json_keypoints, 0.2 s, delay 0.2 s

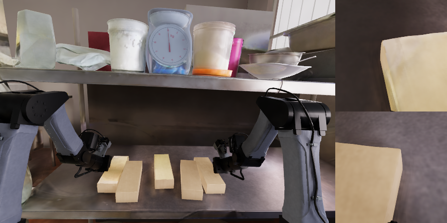R 452 -271 29, 76 27 -59, 24 -96 -13, 0. L 461 235 25, 75 -26 -61, -23 -96 12, 0. Camera -235 0 441, 98 -5 -20, -4 -100 4
{"right": {"points": [361.3, -303.0, 100.3, 449.9, -261.0, 30.4, 454.7, -280.3, 27.9]}, "left": {"points": [370.9, 265.5, 97.8, 458.8, 225.0, 26.2, 463.5, 244.3, 23.9]}}

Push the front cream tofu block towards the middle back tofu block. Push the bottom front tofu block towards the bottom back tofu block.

{"right": {"points": [359.1, -258.7, 96.5, 444.8, -211.5, 26.3, 450.3, -230.5, 23.1]}, "left": {"points": [371.2, 217.6, 96.2, 457.2, 171.9, 25.5, 462.4, 190.9, 22.3]}}
